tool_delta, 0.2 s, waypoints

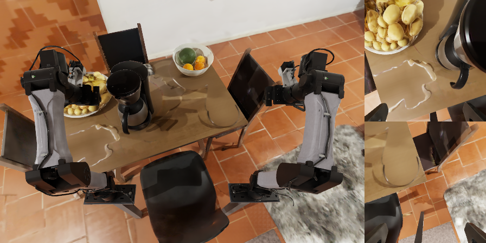R 366 576 464, -2 87 49, 100 1 2, 92. L -347 581 456, -1 88 47, 100 -1 4, 92. Camera 885, 1 85 53, 100 -2 0

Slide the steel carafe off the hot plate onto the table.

L495505505499506501495
